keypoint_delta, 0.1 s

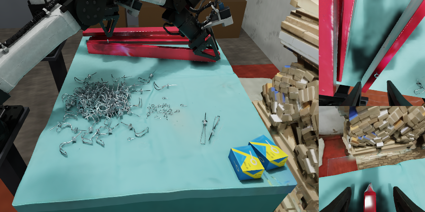R 180 356 693, 74 66 -14, -14 -5 -99, 64. L -166 311 751, -2 100 0, 35 1 -94, 39. Camera 391, 0 64 77, 100 0 0

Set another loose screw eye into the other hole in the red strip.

R503456495517478508515484499 L497490501507499494504501502
